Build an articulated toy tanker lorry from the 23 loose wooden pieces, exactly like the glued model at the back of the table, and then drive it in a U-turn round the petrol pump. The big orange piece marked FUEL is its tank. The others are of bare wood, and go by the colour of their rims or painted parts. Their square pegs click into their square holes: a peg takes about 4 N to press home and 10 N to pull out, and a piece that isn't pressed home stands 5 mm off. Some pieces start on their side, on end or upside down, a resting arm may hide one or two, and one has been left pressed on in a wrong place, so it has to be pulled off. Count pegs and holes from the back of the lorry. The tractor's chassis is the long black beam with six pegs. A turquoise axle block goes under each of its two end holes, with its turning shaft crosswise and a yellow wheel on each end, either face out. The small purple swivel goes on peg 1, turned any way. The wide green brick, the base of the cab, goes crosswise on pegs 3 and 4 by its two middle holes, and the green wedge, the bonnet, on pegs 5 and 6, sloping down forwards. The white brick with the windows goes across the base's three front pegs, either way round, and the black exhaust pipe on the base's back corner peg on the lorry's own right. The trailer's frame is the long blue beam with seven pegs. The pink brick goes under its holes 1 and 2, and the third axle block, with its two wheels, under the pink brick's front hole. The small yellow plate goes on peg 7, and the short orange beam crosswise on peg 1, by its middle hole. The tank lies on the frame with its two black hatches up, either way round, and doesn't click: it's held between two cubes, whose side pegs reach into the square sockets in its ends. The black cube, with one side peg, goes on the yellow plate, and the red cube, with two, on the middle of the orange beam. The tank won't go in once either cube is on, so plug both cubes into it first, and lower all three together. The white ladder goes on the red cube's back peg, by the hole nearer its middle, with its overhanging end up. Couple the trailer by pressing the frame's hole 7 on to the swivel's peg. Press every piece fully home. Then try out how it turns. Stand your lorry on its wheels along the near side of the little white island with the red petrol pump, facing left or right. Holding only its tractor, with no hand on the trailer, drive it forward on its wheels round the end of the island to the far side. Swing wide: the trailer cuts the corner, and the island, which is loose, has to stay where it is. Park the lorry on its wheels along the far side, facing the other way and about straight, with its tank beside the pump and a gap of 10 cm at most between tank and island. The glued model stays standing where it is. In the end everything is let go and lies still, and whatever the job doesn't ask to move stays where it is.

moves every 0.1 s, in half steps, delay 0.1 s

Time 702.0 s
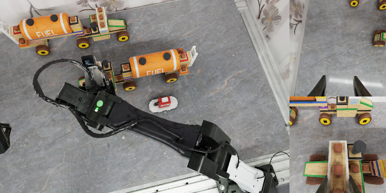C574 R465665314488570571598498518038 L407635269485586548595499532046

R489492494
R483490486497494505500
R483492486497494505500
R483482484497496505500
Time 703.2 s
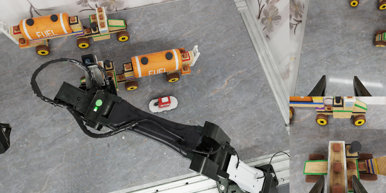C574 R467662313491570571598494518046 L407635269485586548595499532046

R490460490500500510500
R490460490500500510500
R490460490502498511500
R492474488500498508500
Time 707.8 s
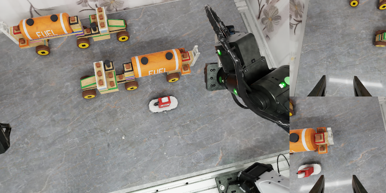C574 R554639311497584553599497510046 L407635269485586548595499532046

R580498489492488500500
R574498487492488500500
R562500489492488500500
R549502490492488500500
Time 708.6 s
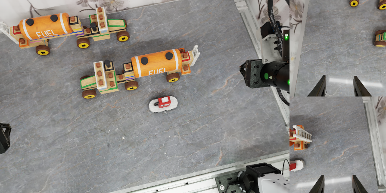C574 R577636311496586552599498511046 L407635269485586548595499532046

R510502494496492501500
R510500494496494501500
R513500495496494501500
R515498495
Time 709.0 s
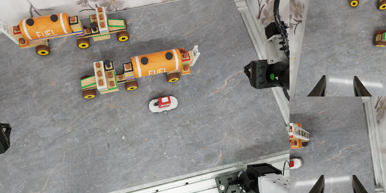C574 R580636311496586551599497513046 L407635269485586548595499532046

R515496497
R509494498
R502494498
R498494500
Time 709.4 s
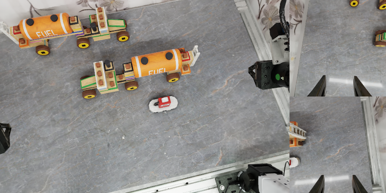C574 R582636310496586550599497513046 L407635269485586548595499532046

R498494500
R498494500
R498494500
R498494502
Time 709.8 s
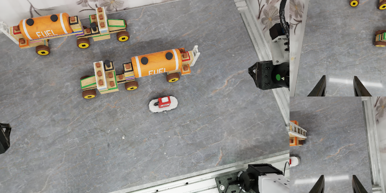C574 R582636310495587550599498514046 L407635269485586548595499532046

R498494502
hold
hold
R500504500
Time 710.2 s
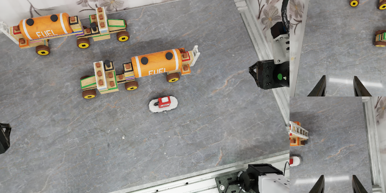C574 R582635310494586550599498515046 L407635269485586548595499532046

hold
hold
hold
hold
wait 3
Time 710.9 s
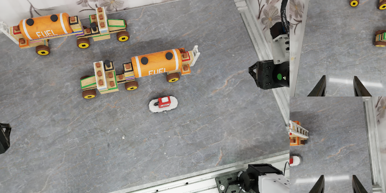C574 R582635310494587550599499515046 L407635269485586548595499532046

hold
hold
hold
hold
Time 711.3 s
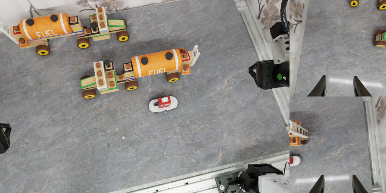C574 R582635310494587550599499515046 L407635269485586548595499532046

hold
hold
hold
hold
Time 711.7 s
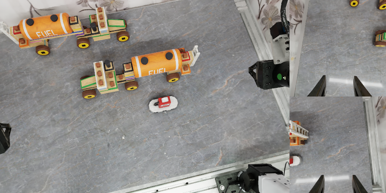C574 R582635310494587550599499515046 L407635269485586548595499532046

hold
hold
hold
hold
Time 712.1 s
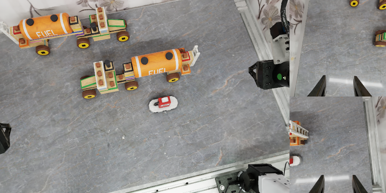C574 R582635310494587550599499515046 L407635269485586548595499532046

done
